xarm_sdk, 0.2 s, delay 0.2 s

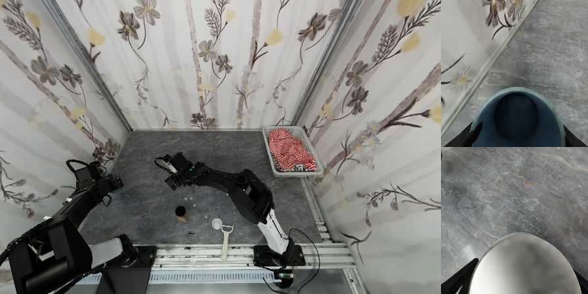R 338 157 93, 38 53 -76, 81 -59 0, 94. L 292 470 99, 57 32 -75, 49 -87 0, 72. Camera -58 -59 804, 63 -1 -77, -1 -100 1
right.set_servo_cartesian([338.0, 157.3, 92.7, 180.0, -40.8, 54.0])
right.set_gripper_position(843)
left.set_servo_cartesian([291.6, 469.7, 99.4, -179.9, -41.1, 29.4])
left.set_gripper_position(647)

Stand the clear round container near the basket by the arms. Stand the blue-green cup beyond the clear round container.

right.set_servo_cartesian([314.9, 125.5, 180.3, 179.6, -45.7, 53.8])
right.set_gripper_position(850)
left.set_servo_cartesian([292.2, 381.3, 164.4, -179.2, -43.2, 13.6])
left.set_gripper_position(277)
